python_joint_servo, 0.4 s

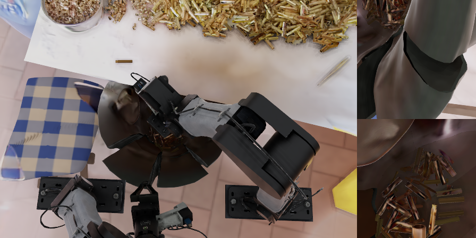R joints 51 107 45 -8 1 2, 223 44 -40, 24 26 -93, 76 -65 1, 7. L joints -125 122 39 -41 -31 -51, 0 76 -71, 70 10 -71, -70 -7 -71, 91. Camera -1 -9 854, 23 1 -97, 4 -100 0
right.servo_j([0.892, 1.866, 0.793, -0.134, 0.019, 0.029])
right.gripper.move(0.007)
left.servo_j([-2.174, 2.129, 0.679, -0.717, -0.540, -0.888])
left.gripper.move(0.091)

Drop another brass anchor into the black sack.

right.servo_j([0.890, 1.865, 0.802, -0.124, 0.011, 0.034])
right.gripper.move(0.000)
left.gripper.move(0.092)
